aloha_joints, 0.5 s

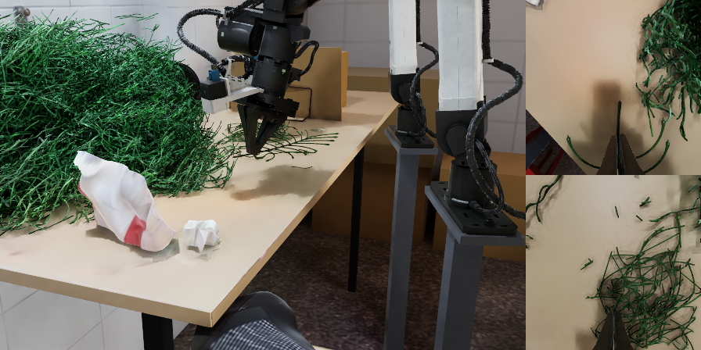R joints -3 95 67 -55 -10 -66, 314 -219 135, 11 18 -98, 89 -45 2, 1. L joints -22 97 66 -49 -13 -59, 324 142 129, 24 16 -96, 61 -79 3, 3. Camera 247 984 337, 7 -95 -29, -100 -7 0
[-0.384, 1.699, 1.154, -0.860, -0.235, -1.028, 0.03, -0.060, 1.663, 1.162, -0.969, -0.181, -1.154, 0.02]

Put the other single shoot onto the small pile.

[-0.619, 1.889, 1.437, -1.073, -0.305, -1.395, 0.00, -0.220, 1.915, 1.400, -1.071, -0.199, -1.590, 0.00]
